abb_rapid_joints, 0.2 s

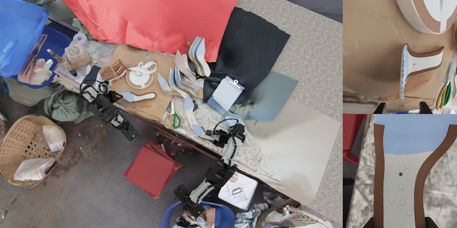R joints 14 132 103 -70 -30 -107, 371 -133 37, -26 45 -86, 88 48 -2, 45. L joints 94 85 43 -71 41 40, 98 461 82, 67 -24 -70, 61 -37 70, 33. Camera 75 -70 1344, 15 17 -97, 74 -67 0
T_ROB_R: MoveAbsJ [13.7,131.6,102.6,-70.5,-29.6,-106.8], vmax, fine, tool0;
T_ROB_R: g_MoveTo 44.7;
T_ROB_L: MoveAbsJ [94.2,84.9,43.4,-70.5,40.5,40.1], vmax, fine, tool0;
T_ROB_L: g_MoveTo 32.6;

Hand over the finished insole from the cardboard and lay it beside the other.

T_ROB_R: MoveAbsJ [13.7,131.6,102.6,-70.4,-29.6,-106.8], vmax, fine, tool0;
T_ROB_R: g_MoveTo 0.0;
T_ROB_L: MoveAbsJ [89.6,84.3,40.0,-59.5,43.5,32.8], vmax, fine, tool0;
T_ROB_L: g_MoveTo 33.6;
